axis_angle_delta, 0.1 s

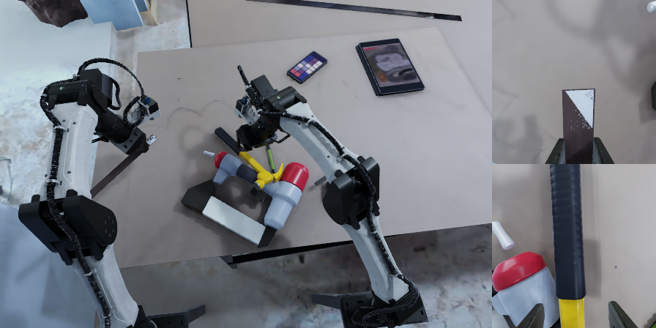R 468 2 74, 4 45 -89, 40 -83 -40, 51. L 460 290 143, 8 -21 -98, -70 -71 10, 21. Camera 80 26 791, 42 -2 -91, -10 -100 -2

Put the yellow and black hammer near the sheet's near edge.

right position: 1.7 1.7 -0.3; rotation: 0.31 -0.95 -0.10 5.2; gripper: 5.2
left position: 0.0 0.0 0.0; gripper: 0.0
